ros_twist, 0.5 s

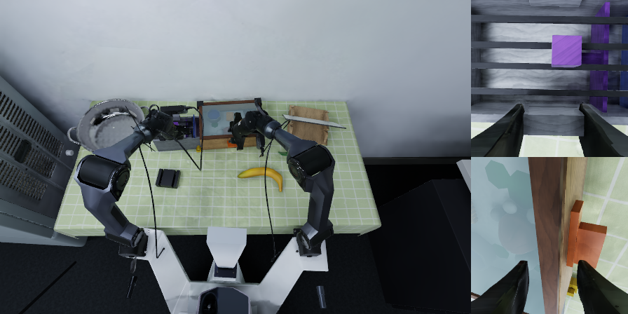R 390 -34 95, 27 38 -89, -94 -8 -32, 35. L 383 196 106, 34 3 -94, 9 -100 0, 40. Camera -142 -29 938, 46 -2 -89, 0 -100 2

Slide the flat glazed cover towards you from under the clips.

right_twist: {linear: {x: -0.063, y: -0.004, z: 0.001}, angular: {x: 0.00, y: -0.01, z: -0.01}}
right_gripper: {position: 0.036}
left_twist: {linear: {x: 0.000, y: 0.000, z: 0.000}, angular: {x: 0.00, y: 0.00, z: 0.00}}
left_gripper: {position: 0.020}
